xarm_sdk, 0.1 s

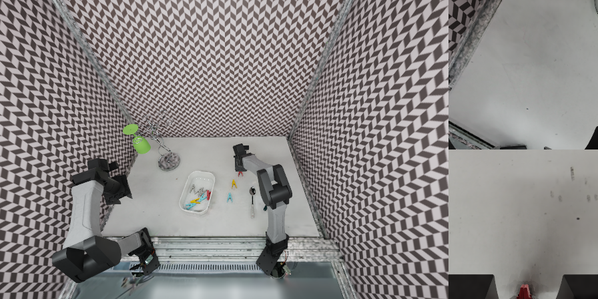R 428 -173 22, 51 1 -86, 1 -100 0, 15. L 175 388 177, 26 15 -96, 50 -87 0, 49. Camera -113 -88 881, 64 2 -77, 0 -100 -2
right.set_servo_cartesian([428.4, -173.4, 21.7, -179.9, -30.9, 0.6])
right.set_gripper_position(168)
left.set_servo_cartesian([175.0, 387.9, 176.9, -180.0, -17.1, 29.8])
left.set_gripper_position(560)

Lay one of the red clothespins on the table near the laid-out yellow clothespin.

right.set_servo_cartesian([426.4, -174.5, 15.8, -180.0, -30.2, 0.3])
right.set_gripper_position(0)
left.set_servo_cartesian([175.2, 387.8, 176.6, -180.1, -17.2, 29.7])
left.set_gripper_position(556)
